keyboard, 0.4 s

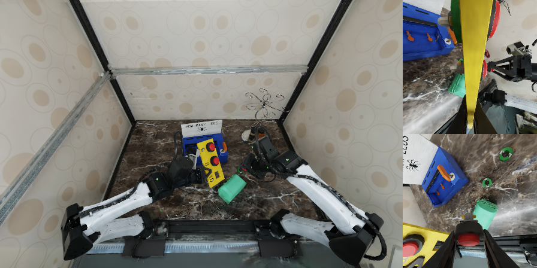R 199 659 357, -28 87 41, 79 45 -42, 44. L 25 640 327, 73 50 47, 67 -68 -31, 8. Camera 883, -1 76 65, 100 1 0

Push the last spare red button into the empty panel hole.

R> a27 r16 s28 q8 j7 x13 L> x8
